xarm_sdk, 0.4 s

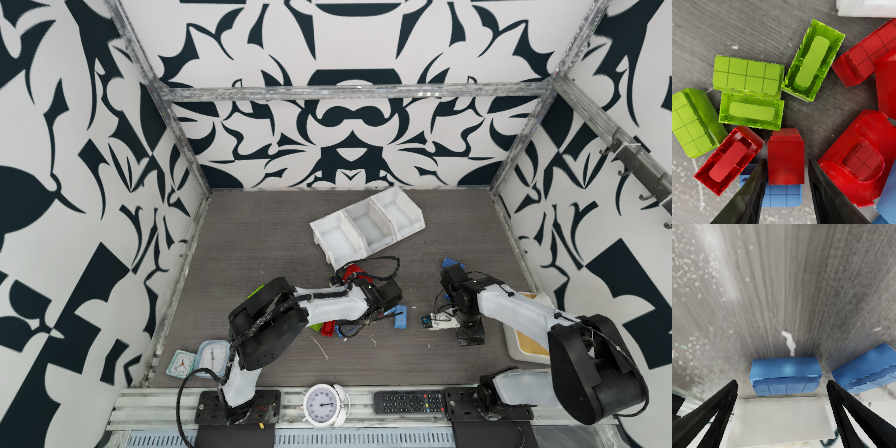R 189 -301 31, 6 -30 -95, 100 -2 7, 89. L 226 31 31, 32 18 -93, 51 -86 1, 43. Camera -97 63 884, 61 0 -79, -1 -100 -1
right.set_servo_cartesian([188.6, -301.4, 31.3, 176.1, 17.3, 88.0])
right.set_gripper_position(815)
left.set_servo_cartesian([226.3, 30.5, 31.0, 179.6, -21.5, 30.8])
left.set_gripper_position(396)

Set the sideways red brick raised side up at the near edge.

right.set_servo_cartesian([190.9, -285.4, 65.2, 177.5, 15.6, 87.1])
right.set_gripper_position(820)
left.set_servo_cartesian([226.6, 30.7, 31.2, 179.5, -21.7, 31.1])
left.set_gripper_position(204)
